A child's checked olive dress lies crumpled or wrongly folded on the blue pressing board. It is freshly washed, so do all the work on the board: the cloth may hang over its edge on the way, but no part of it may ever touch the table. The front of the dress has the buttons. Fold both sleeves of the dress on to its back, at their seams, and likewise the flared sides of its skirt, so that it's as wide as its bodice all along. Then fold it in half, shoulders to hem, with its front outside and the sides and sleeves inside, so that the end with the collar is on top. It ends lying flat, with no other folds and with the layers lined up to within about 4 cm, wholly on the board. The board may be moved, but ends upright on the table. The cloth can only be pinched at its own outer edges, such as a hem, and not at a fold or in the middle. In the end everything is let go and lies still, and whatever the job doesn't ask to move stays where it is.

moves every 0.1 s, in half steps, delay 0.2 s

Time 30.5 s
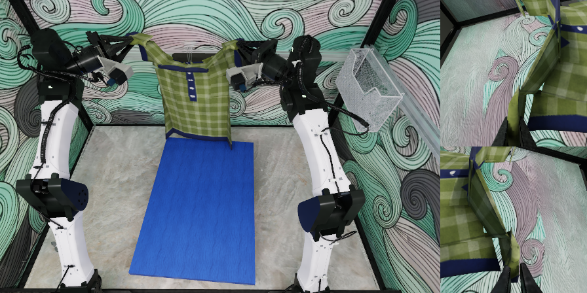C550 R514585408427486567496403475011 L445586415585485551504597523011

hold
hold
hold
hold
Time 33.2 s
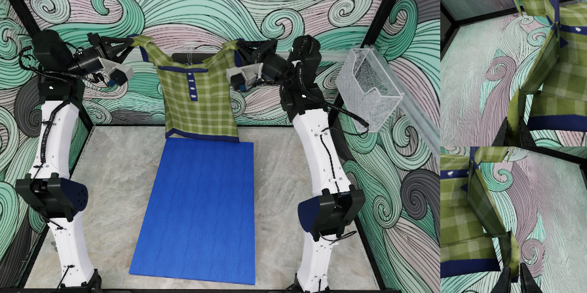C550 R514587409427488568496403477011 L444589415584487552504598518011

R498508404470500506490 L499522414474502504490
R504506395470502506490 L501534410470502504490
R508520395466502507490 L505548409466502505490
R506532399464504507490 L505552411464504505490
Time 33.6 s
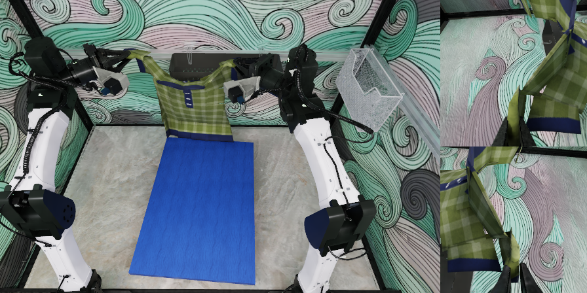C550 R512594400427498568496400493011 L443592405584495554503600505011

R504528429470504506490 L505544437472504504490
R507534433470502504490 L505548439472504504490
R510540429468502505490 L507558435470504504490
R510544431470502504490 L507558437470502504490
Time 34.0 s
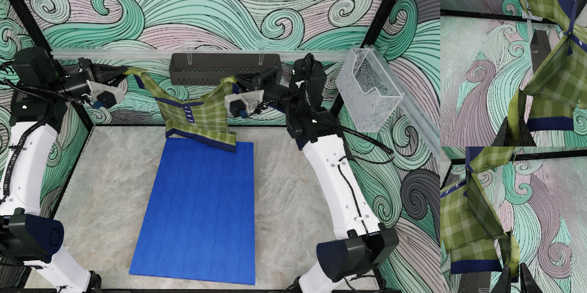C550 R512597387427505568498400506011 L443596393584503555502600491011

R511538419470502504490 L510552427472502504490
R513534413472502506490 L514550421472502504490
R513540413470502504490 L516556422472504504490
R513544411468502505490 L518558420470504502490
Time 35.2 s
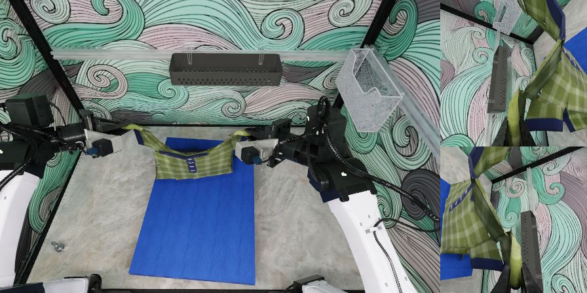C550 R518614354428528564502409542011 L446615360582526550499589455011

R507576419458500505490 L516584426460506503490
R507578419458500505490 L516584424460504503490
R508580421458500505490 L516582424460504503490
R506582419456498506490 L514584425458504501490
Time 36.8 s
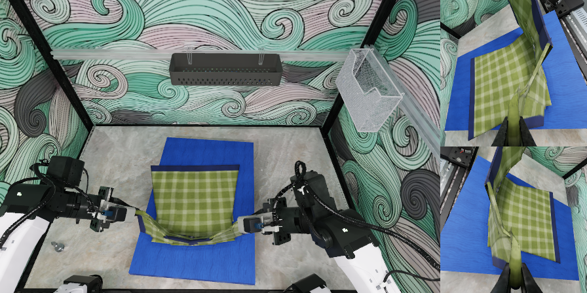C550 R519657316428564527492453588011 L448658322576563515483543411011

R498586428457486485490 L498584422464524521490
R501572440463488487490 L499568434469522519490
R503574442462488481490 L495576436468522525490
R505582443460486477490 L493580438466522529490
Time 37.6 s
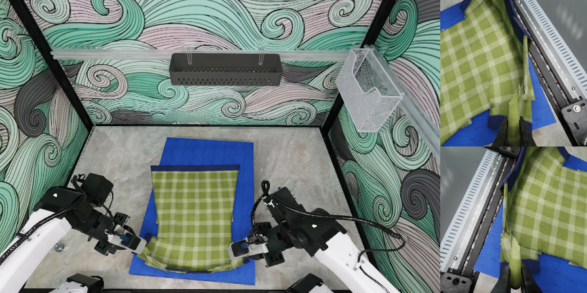C550 R516678302437578495473485595011 L447679308561578486460515410011

R515556461478494478490 L493552460480510524490
R515548467484496477490 L493546466486506523490
R516544471488498477490 L487548469488506525490
R516538477488500481490 L482548473488504525490
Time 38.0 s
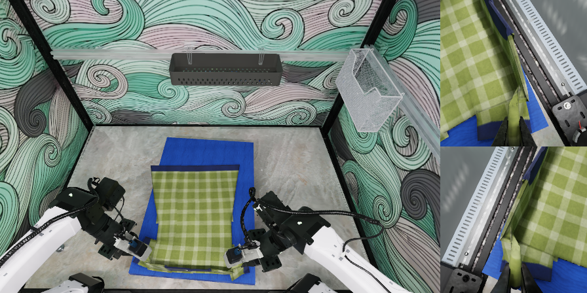C550 R516686298445582484466495594011 L448685305553582477453506412011

R522542478490502477490 L474552476490504527490
R528546480490502475490 L468554477492504531490
R532550477492502471490 L466558477493504535490
R536554479491502467490 L462564477493506539490
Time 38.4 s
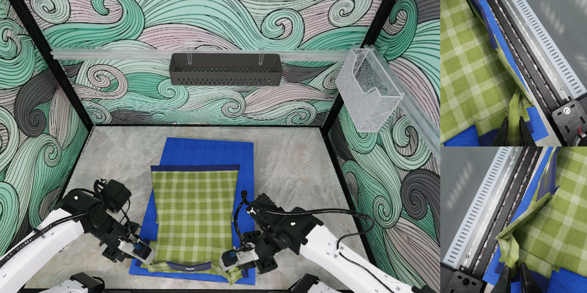C550 R513687297447583482464497593011 L450686303552582476452505412011

R538558479491502465490 L456568479495506541490
R543554480491502467490 L452568482495504541490
R545552484493504468490 L449568484495504541490
R549550484493504468490 L445568484495504541490
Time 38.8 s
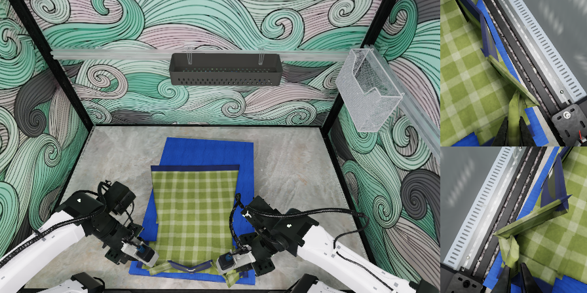C550 R512688296448584481462497592011 L452686302552582475452504413011

R551550484493504468490 L443568485495506543490
R551550482493504468490 L442566483495506543490
R551550482493504468490 L442566483495506543490
R551550482493504468490 L442566483495506543490
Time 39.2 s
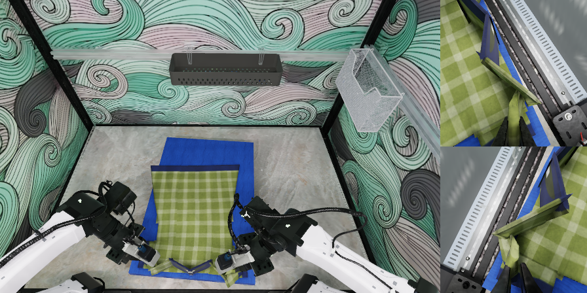C550 R512688296449584481462498593011 L453686302552582475452504412011

R551550482493504468490 L440566483495506543490
R551550482494504470490 L440566483495506543490
R551550482494502470490 L440566483495506543490
R551550482494502470490 L440566483495506543490
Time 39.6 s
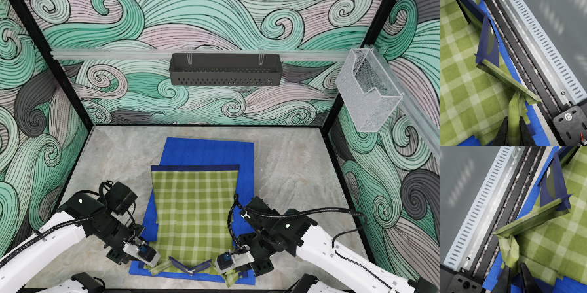C550 R512688296449584481463498593011 L453686302552582475452504412011

R551550482491502469490 L440566483495506543490
R551550482493502468490 L440566483495506543490
R551550482494502470490 L440566483495506543490
R500500500500500500490 L500500500500500500490
hold
R504502498
R510510495 L495508490494502504490
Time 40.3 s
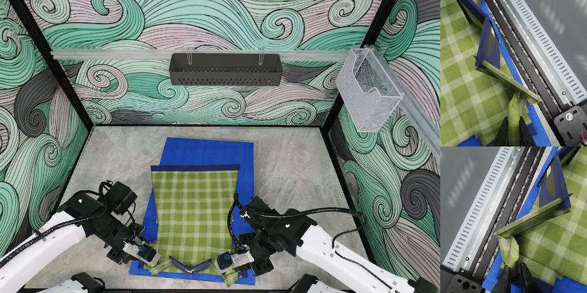C550 R511688296449584481463498593011 L453686303552582476452505412011

R512510495 L495510488494502504490
R512510495 L495510488494502504490
R512510495 L493510489494502504490
R512510495 L493510491494502504490
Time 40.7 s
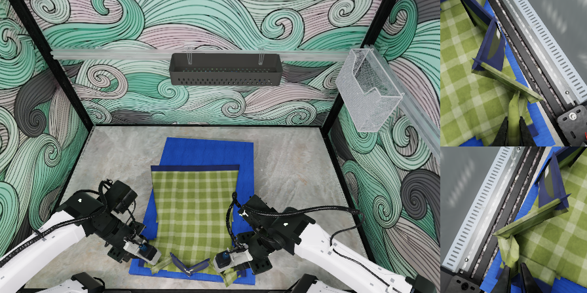C550 R511687297448584481463498593011 L453686303553582477452507412011

R514496499502514504490 L489496493494490495490
R518480501503526514490 L488482495495478484490
R518466505506536524490 L488470497496470476490
R513456509504542530490 L492458495498468470490
R507452509503542534490 L500448494495468462490
R503450508501542534490 L505442494493468458490
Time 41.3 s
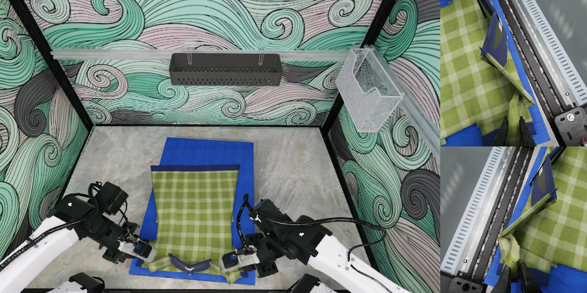C550 R514685297442581492473490596011 L450685304558580484463508408011

R503444514503540532490 L508434497497470458490
R504438520507536532490 L510426501501476458490
R505422536516528525490 L511408515511484463490
R508408548524518518490 L511392531523494468490
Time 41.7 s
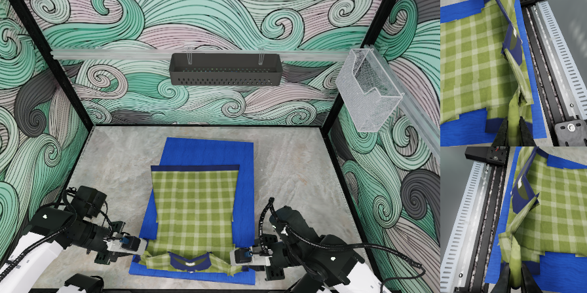C550 R516677298430570510495481598011 L448679305569572498482514403011

R509386559535508511490 L512372547538502473490
R511380559543500507490 L510368553544506476490
R509386555544492500490 L511370557546510478490
R508390552546488498490 L511372559551510480490
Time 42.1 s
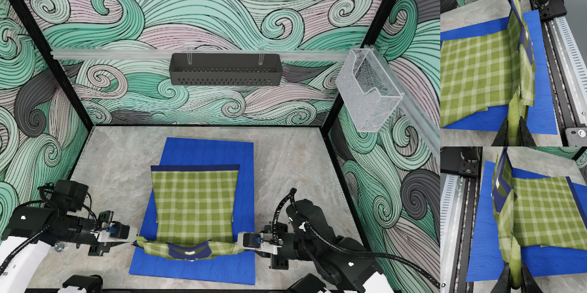C550 R519664307428563530511468594011 L446666312575566511492526404011

R505388556548486498490 L513374563555510482490
R501388562552484500490 L516372569559510483490
R497386566554484500490 L518368577563510483490
R496382571558484499490 L519364583565510483490
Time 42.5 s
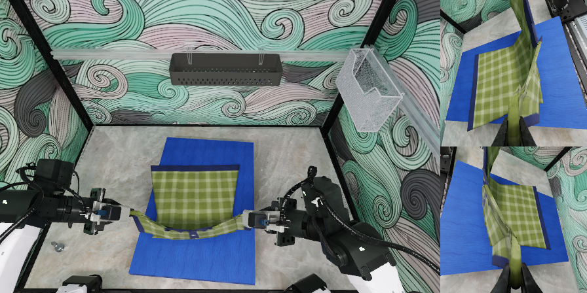C550 R522648319431557545511447584011 L446651322577560524492545411011

R494374573562484501490 L519364585567510483490
R494370575564484501490 L517360585567510485490
R494366577564486501490 L517356583569510484490
R494364579566486501490 L517354585571510486490
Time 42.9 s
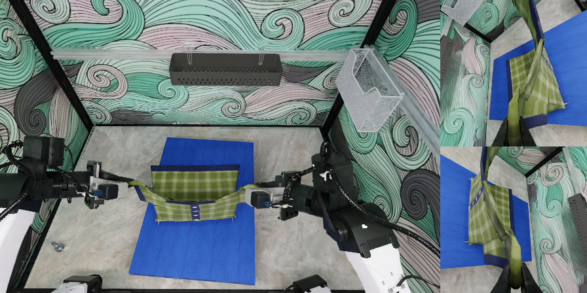C550 R524633332432548556506428570011 L447636337579550536493566425011

R494362581568486500490 L519352581573510486490
R497366583568488498490 L519350581571510486490
R496360579570488498490 L519350581571510488490
R498354576570488498490 L518348579571510488490
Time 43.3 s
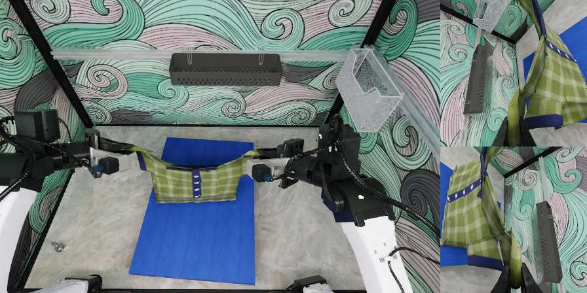C550 R525619347433535565503413550011 L449621352580537548494584446011

R498354578570488498490 L518348575571512488490
R500356578570488496490 L518348573571512488490
R500368580568490497490 L518354573569512490490
R500376580566490497490 L518364573567510491490
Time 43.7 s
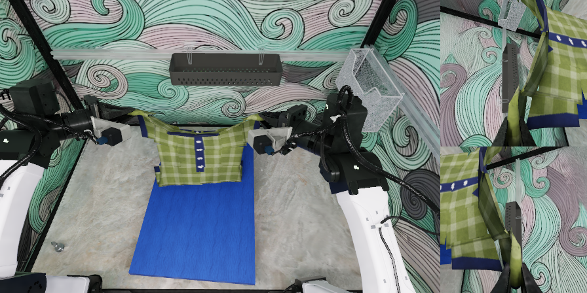C550 R526603362432518571500403525011 L450605369581521556496595470011

R500394576560490497490 L517380567562510493490
R502406572554492498490 L517396561556510493490
R502420554546492496490 L518410543548510494490
R504430554544492496490 L518420543546510494490
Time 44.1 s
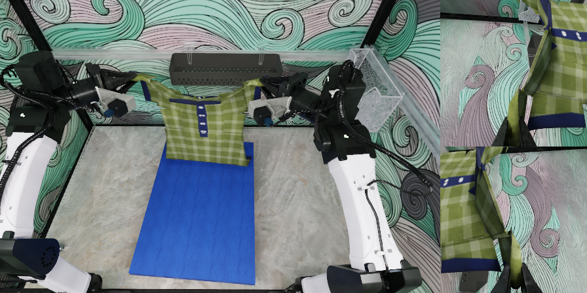C550 R526591378431502573498400501011 L451593386581505558498600494011

R505436558542492497490 L518428545544510494490
R504446544536494497490 L515436531538508495490
R504462544530494498490 L514452529532508497490
R503470536528494498490 L514458523528508498490
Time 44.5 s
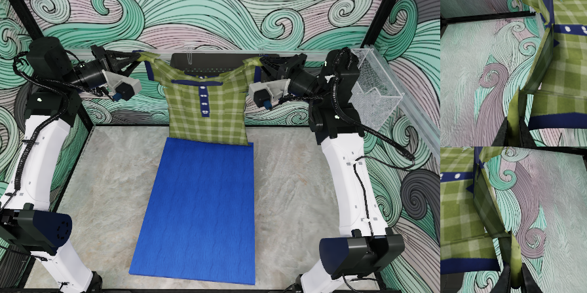C550 R527585391431492572497401486011 L452587399582495557500600509011

R505468534528494498490 L514454523530508498490
R504470522522496498490 L511462509524508498490
R503472516520496498490 L510466503522508498490
R505472512520496498490 L510464497520508498490
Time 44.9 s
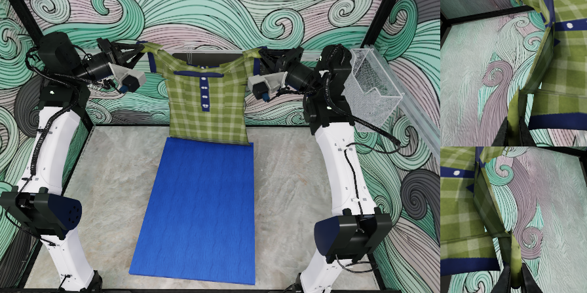C550 R527585399430488570496402480011 L453587407582491557500599516011

R505472512520496498490 L510460497522506498490
R505476514518496499490 L510464497520506498490
R505480514516496499490 L510470497518506499490
R503480512516496499490 L510470497518508499490
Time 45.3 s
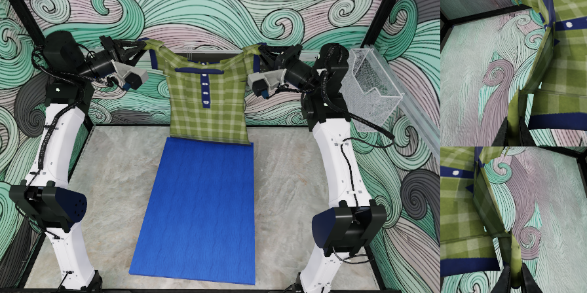C550 R528585402430485570496403476011 L454587411582489556500598519011

R505478510516496499490 L510470497518508499490
R505478508514496499490 L510470495518506499490
R504478504514496499490 L509470489516506499490
R504478498512496499490 L509468483516506499490
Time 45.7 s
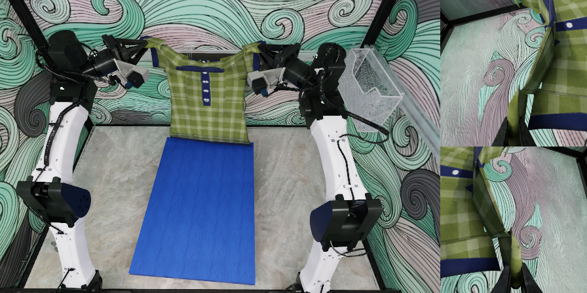C550 R528586406430484569496404474011 L454588414582487555501598521011

R504478494512496499490 L508464479516506499490
R501478492512496499490 L508464479514506499490
R504478494510496499490 L508466479514506499490
R504480494510496497490 L508468479514506499490
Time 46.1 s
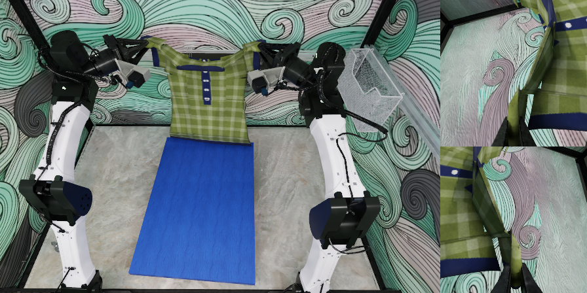C550 R528585407430483569496404472011 L454588415582487555501598522011

R502484496508496497490 L507478483510506499490
R500492496 L505482488506504500490
L501486490
L500494496
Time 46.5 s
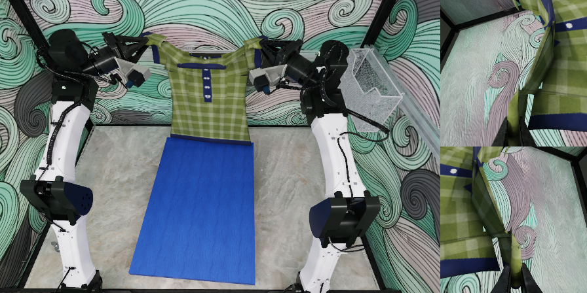C550 R528583406428481567496405469011 L455585414583484553501596526011

L500504502
L500506504
L500506504
L500506504
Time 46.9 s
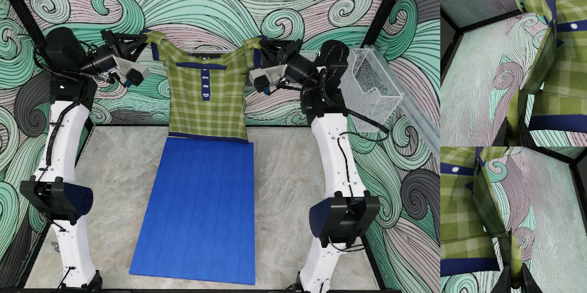C550 R528583406428481566496405468011 L455583412584483552502596529011

L500506504
L500506504
L500506504
L500506504
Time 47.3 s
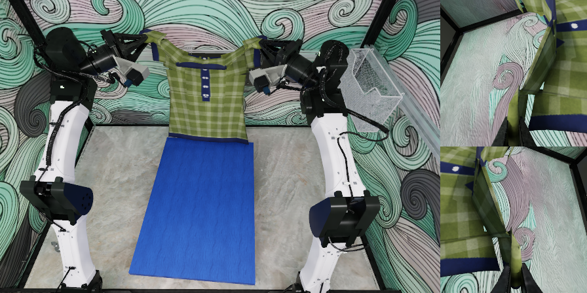C550 R528583406428481566496405468011 L455583412584483552502596529011

L500506504
L498506504
L498504504
L498504504
L498504502
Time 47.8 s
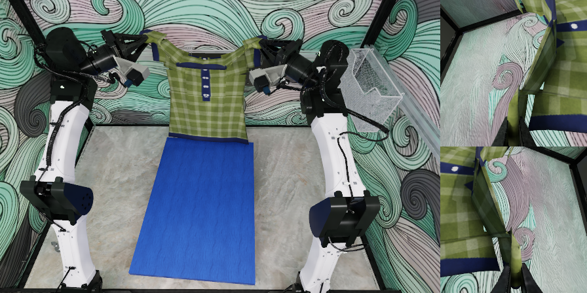C550 R528583406428481566496405468011 L455583412584483552502596528011

hold
hold
L498492496
L498490494
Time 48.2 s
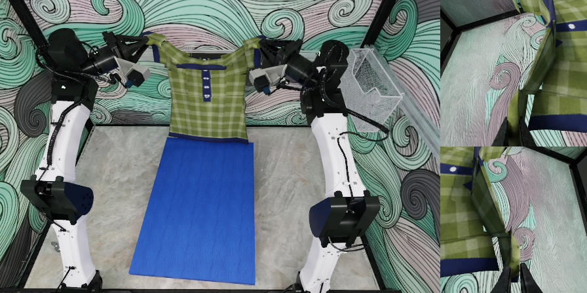C550 R528583406428481566496405468011 L455585413584484552502596526011

L498490494
L498490496
L498490496
L498490496
L500492496
L500494498
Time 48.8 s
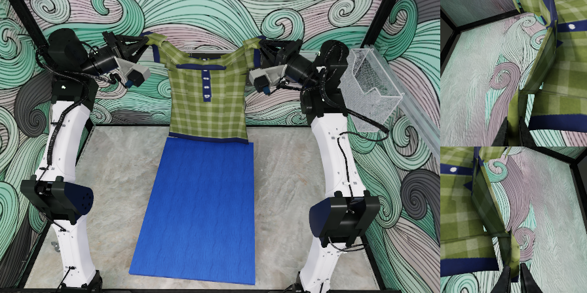C550 R528583406428481566496405468011 L455584413584484552502596527011

hold
hold
hold
L500506504
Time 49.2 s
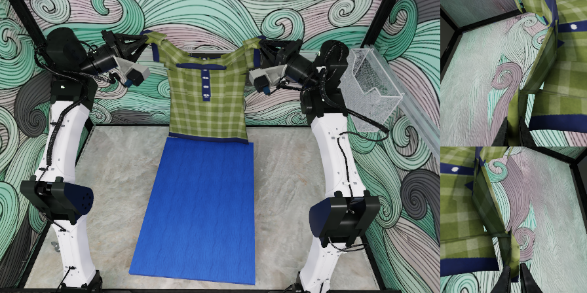C550 R528583406428481566496405468011 L455583412584483552502596528011

L498506504
L500506504
L500506504
L500506502
L500506504
L500504502
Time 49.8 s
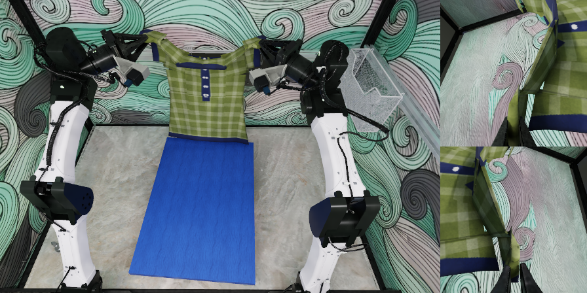C550 R528583406428481566496405468011 L455583412584483552502596528011

hold
L500496498
hold
hold
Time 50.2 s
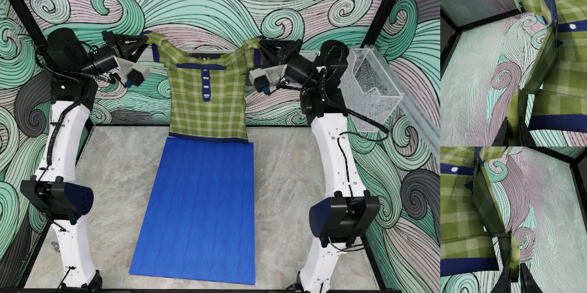C550 R528583406428481566496405468011 L455584413584484552502596527011

R497498512514500499490 L503496512518502497490
R496496524530498498490 L506496526534502493490
R492502531532498497490 L509506535534502493490
R491514533526498498490 L509516539527504492490
R491528519504498500490 L508530525504502496490
R494538504484498501490 L507536509484502497490
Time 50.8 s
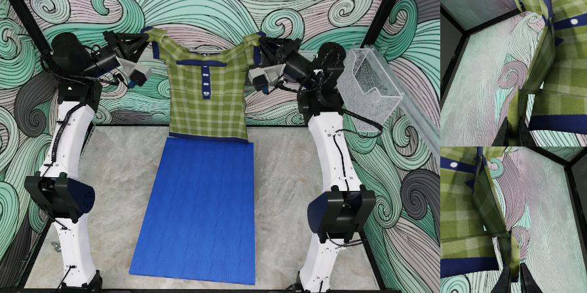C550 R528583409428475565496409459011 L456584416584476550503592539011

R496548494468498503490 L505540494466502501490
R495552484456498504490 L504526474458502501490
R495542462452498506490 L502510448458502501490
R493530440452498506490 L501508434458502501490
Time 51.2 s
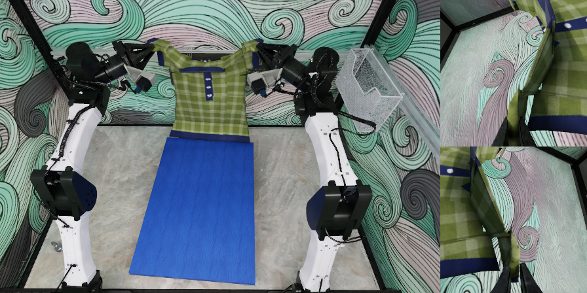C550 R528591413428480566495406467011 L456595422584482552503596529011

R491520416456498506490 L499510416460502501490
R488516401460498505490 L498510406462502501490
R485514417468498505490 L500506422472502500490
R481516415470496506490 L499502418476502500490
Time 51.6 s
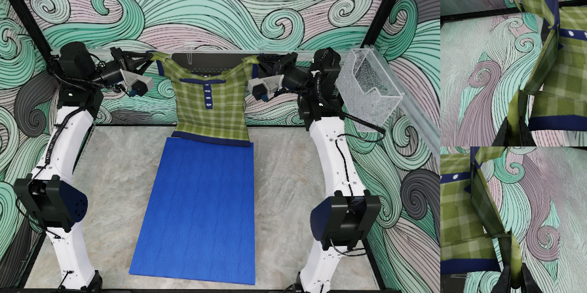C550 R528596407429494570497401488011 L455599413584494554502600508011

R481522413470496506490 L499506414474502500490
R484528425470496504490 L500512424474502500490
R483528419470496504490 L499514418474502500490
R483532413468496505490 L499522414472502500490
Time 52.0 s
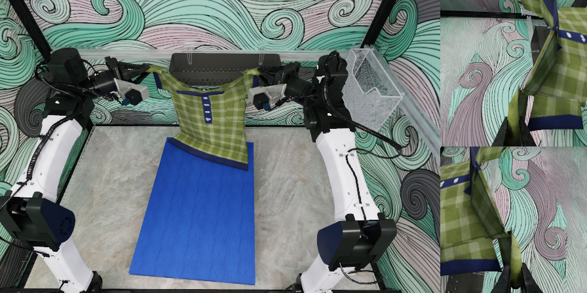C550 R527597395429502570498400501011 L454600402583502555501600495011

R482538421468496507490 L500528424472504500490
R482546421466496507490 L500534426470504500490
R484556423464496507490 L500546426466504501490
R484562429462496505490 L500554430464504501490
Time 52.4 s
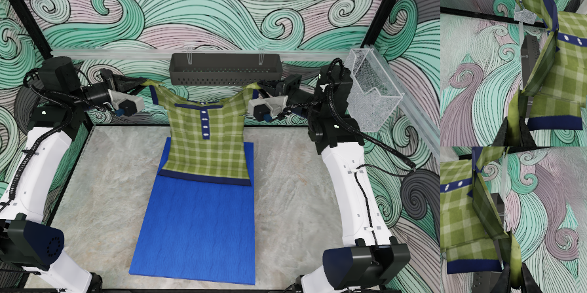C550 R526601384429510570499401513011 L453603391583509555500599484011

R484564427462496505490 L500554426464504501490
R484566423462496507490 L500554422464504501490
R484564425462496507490 L498552426466504501490
R484564423464496507490 L498556426468504501490
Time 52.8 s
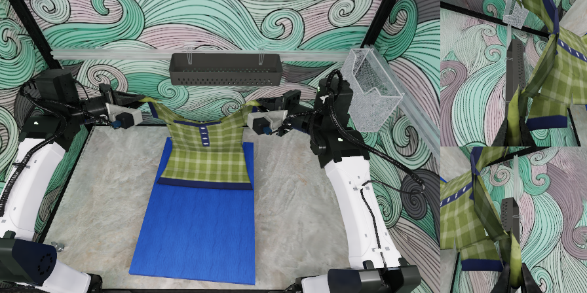C550 R526609375430520569501404528011 L452611382582519553499595468011

R484566425466496507490 L498560426470504500490
R484568431468496507490 L498560432472504500490
R486570431470496506490 L498558432474504500490
R486570429470496506490 L498558430476504500490
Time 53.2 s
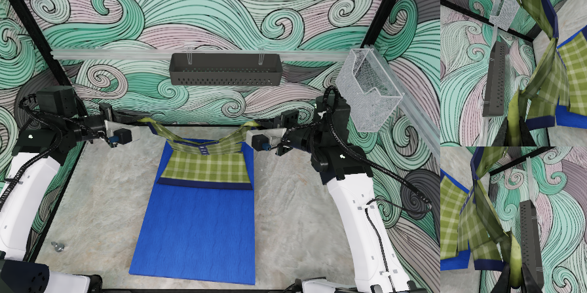C550 R525618365430529565502410543011 L452621372582528550498588453011

R487566433472496506490 L499556434478506500490
R484566431472496506490 L498556432478506500490
R484568429471496508490 L498556432478506500490
R485568433473496508490 L501554434478506500490
